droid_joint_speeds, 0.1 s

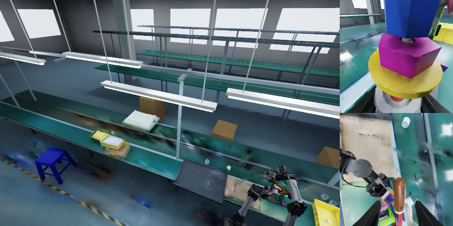R joints 9 105 124 -79 -16 -67, 407 -84 315, 42 36 -83, 91 -24 35, 55. L joints -30 132 58 62 31 5, 421 -140 61, 46 -87 -19, -88 -47 1, 60. Camera -861 589 1754, 80 25 -54, 30 -95 0

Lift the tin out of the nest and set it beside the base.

[0.00, 0.00, 0.00, 0.00, 0.00, 0.00, 0.39, -0.04, -0.02, -0.04, 0.02, -0.10, 0.02, 0.80]
